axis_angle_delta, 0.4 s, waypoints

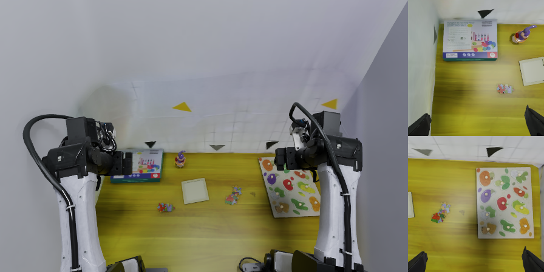R 273 -281 320, 45 -1 -89, -1 -100 1, 92. L 276 273 325, 48 0 -87, 1 -100 0, 92. Camera -77 23 903, 62 -4 -78, -5 -100 2

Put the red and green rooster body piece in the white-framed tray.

right position: 0.6 1.4 -3.9; gripper: 3.8
